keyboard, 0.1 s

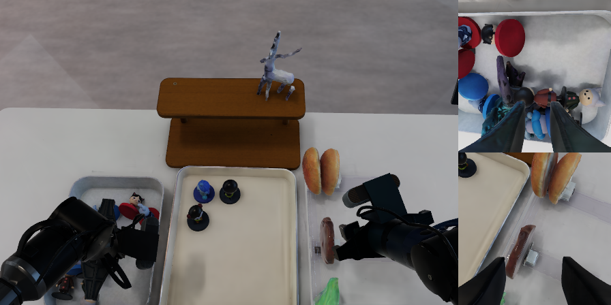R 179 683 280, -21 83 52, 93 1 36, 42. L -236 736 257, -13 98 18, -8 17 -98, 19. Camera 866, -4 85 53, 100 4 0

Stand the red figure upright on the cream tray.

L> a4 s3 e1 j1 x1
